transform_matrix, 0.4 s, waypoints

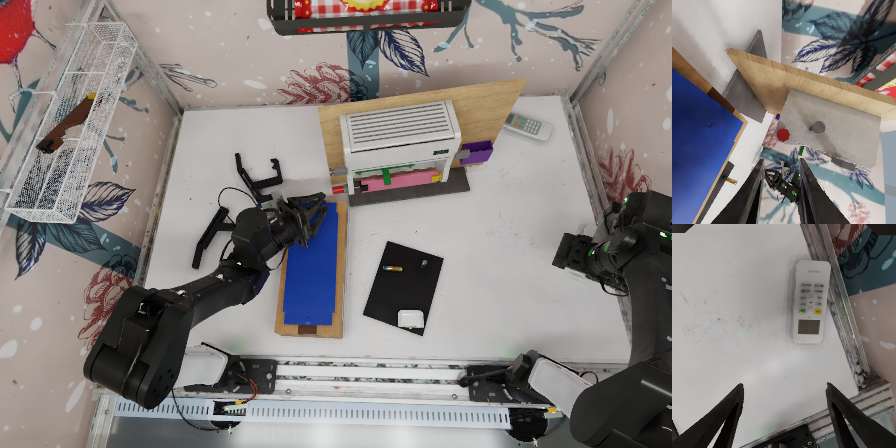R 226 -426 106, 20 -15 -97, -43 -90 5, 81. L 353 105 140, 70 -68 -22, 34 6 94, 35. Camera 0 5 853, 39 8 -92, 3 -100 -8
right matrix: 0.881 -0.431 0.195 0.226 -0.409 -0.901 -0.145 -0.426 0.238 0.048 -0.970 0.106; gripper: 0.081
left matrix: 0.623 0.344 0.703 0.353 0.734 0.055 -0.677 0.105 -0.271 0.938 -0.218 0.140; gripper: 0.035

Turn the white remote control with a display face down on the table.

right matrix: 0.865 -0.443 0.235 0.231 -0.426 -0.896 -0.124 -0.475 0.266 0.008 -0.964 0.100
left matrix: 0.624 0.344 0.702 0.353 0.733 0.054 -0.678 0.105 -0.271 0.937 -0.219 0.141
